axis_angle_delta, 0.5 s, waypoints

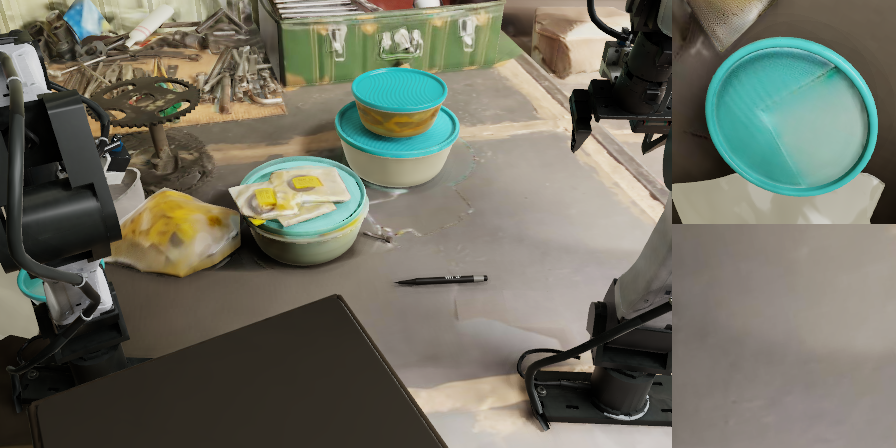R 277 -341 198, 35 0 -94, 0 -100 0, 91. L 152 408 140, 19 15 -97, -78 -57 -24, 91. Camera -527 -4 643, 80 4 -59, 5 -100 0

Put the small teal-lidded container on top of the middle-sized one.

right position: 0.0 0.0 0.0; rotation: -0.81 0.28 0.51 0.1; gripper: 9.2
left position: -0.5 -0.2 -8.1; rotation: 0.17 -0.97 0.18 0.4; gripper: 9.2
